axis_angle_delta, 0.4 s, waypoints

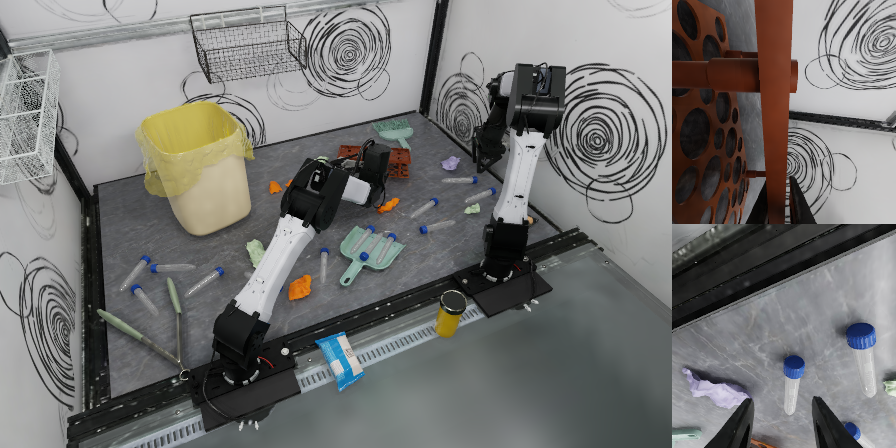R 319 -489 63, 7 11 -99, -92 39 -3, 40. L 460 -220 68, 85 -48 -22, 19 -11 98, 10. Camera -439 297 792, 66 -29 -69, -40 -92 0

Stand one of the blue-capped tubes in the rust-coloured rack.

right position: -0.8 0.6 -0.7; rotation: 0.67 0.74 0.00 1.6; gripper: 4.0
left position: -0.4 1.1 6.3; rotation: 0.86 -0.50 0.02 14.8; gripper: 0.0
